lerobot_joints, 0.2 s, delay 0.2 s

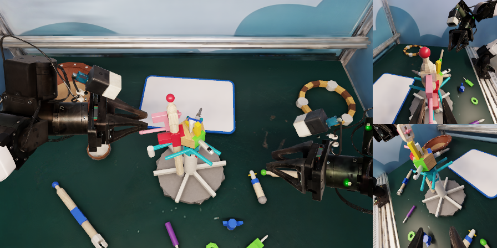R joints -3 55 43 -39 -57 -27, 234 -175 212, 38 82 -43, 79 -53 -30, 31. L joints -11 77 60 -19 67 31, 289 91 278, 13 -96 -23, -99 -14 4, 24. Camera 4 10 703, 54 -1 -84, -1 -100 1
{"right_j1.pos": -2.7, "right_j2.pos": 55.3, "right_j3.pos": 43.1, "right_j4.pos": -39.2, "right_j5.pos": -56.8, "right_j6.pos": -27.0, "right_grip.pos": 32, "left_j1.pos": -11.2, "left_j2.pos": 76.9, "left_j3.pos": 60.1, "left_j4.pos": -19.0, "left_j5.pos": 67.1, "left_j6.pos": 31.3, "left_grip.pos": 24}

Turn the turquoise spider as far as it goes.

{"right_j1.pos": -2.7, "right_j2.pos": 55.3, "right_j3.pos": 43.1, "right_j4.pos": -39.2, "right_j5.pos": -56.8, "right_j6.pos": -27.0, "right_grip.pos": 33, "left_j1.pos": -11.3, "left_j2.pos": 76.9, "left_j3.pos": 59.9, "left_j4.pos": -18.4, "left_j5.pos": 66.3, "left_j6.pos": 30.8, "left_grip.pos": 24}
